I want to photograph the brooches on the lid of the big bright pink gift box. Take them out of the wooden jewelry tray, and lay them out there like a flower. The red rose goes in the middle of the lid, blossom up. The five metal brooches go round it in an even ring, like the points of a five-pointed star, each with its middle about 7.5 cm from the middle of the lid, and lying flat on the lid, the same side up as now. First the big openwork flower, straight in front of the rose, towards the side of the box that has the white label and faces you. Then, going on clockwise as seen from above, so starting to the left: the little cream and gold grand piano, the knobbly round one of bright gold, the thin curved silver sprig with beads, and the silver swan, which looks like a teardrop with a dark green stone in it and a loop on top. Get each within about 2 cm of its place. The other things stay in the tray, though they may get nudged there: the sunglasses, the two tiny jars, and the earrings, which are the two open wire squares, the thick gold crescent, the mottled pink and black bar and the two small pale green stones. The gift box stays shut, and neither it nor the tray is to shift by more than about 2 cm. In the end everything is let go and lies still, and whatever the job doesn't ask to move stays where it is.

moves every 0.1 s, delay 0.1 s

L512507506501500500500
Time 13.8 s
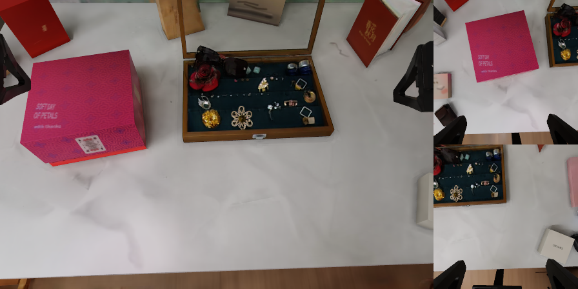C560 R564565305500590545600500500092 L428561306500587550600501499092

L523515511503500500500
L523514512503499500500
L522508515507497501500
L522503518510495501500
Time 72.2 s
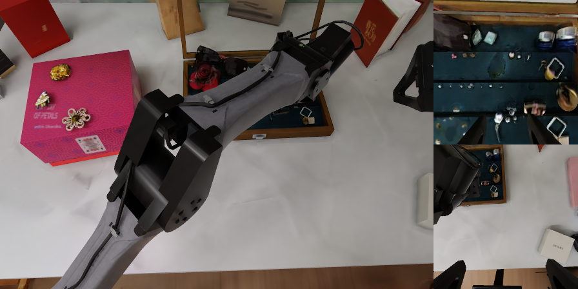C560 R564565305500590545600500500092 L532624354500582558600497504047

L498499500503496503500
L498500500502496503500
L498500501502496503500
L498498500503496503500
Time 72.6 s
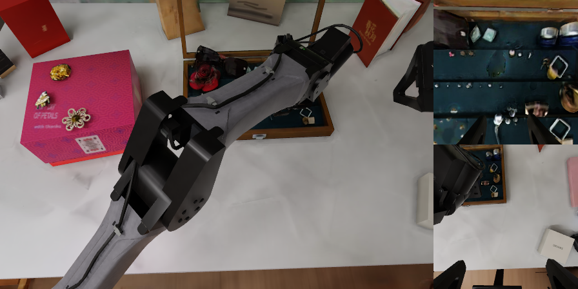C560 R564565305500590545600500500092 L533626354499582557600498505047

L497496500503496502500
L497494500503496502500
L497494500503496502500
L497494500503496502500
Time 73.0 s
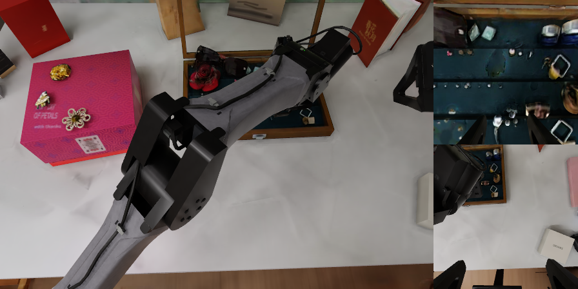C560 R564565305500590545600500500092 L532627354499582557600498505047

L498494500503497502500
L499495500503498501500
L499497500
L499498501
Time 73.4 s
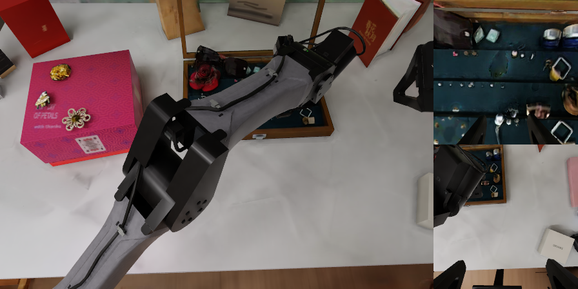C560 R564565305500590545600500500092 L532625353496581559600500507047

hold
hold
hold
L499506499
L499510499
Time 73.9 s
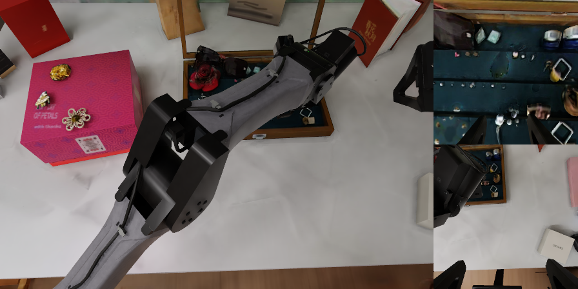C560 R564565305500590545600500500092 L532626353495581559600500508047

L499513499
L502506501
L505500503502500497500
L505499503503500496500
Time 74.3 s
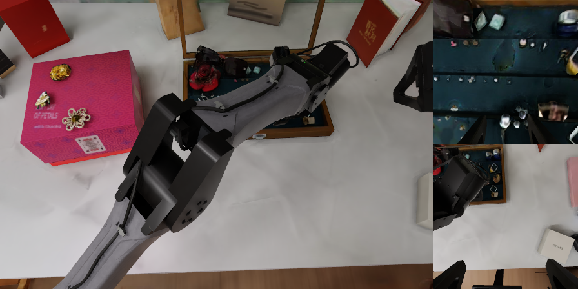C560 R564565305500590545600500500092 L530631352493582557600503508047

L506499504503500496500
L505502503502500497500
L505501502502500497500
L504501502
